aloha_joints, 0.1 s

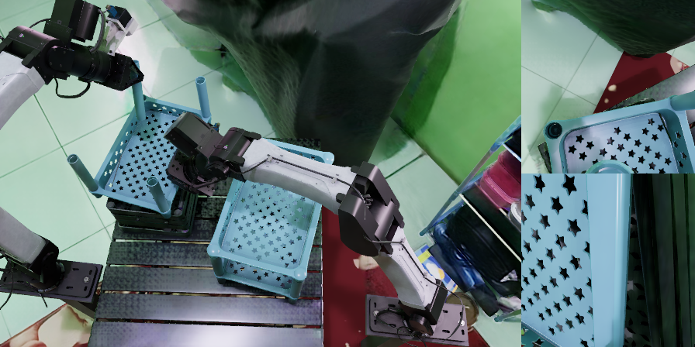R joints 67 128 116 -43 -7 80, 203 134 139, 10 57 -82, -15 -80 -58, 12. L joints -19 90 93 -57 11 -3, 371 238 270, 49 -37 -79, -38 -91 18, 20. Camera -216 -87 984, 48 5 -88, 11 -99 0
[-0.326, 1.568, 1.628, -0.992, 0.196, -0.061, 0.22, 1.173, 2.229, 2.019, -0.758, -0.120, 1.389, 0.13]

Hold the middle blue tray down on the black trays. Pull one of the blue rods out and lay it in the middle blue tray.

[-0.428, 1.620, 1.678, -1.249, 0.045, -0.223, 0.17, 1.173, 2.229, 2.019, -0.757, -0.120, 1.389, 0.00]
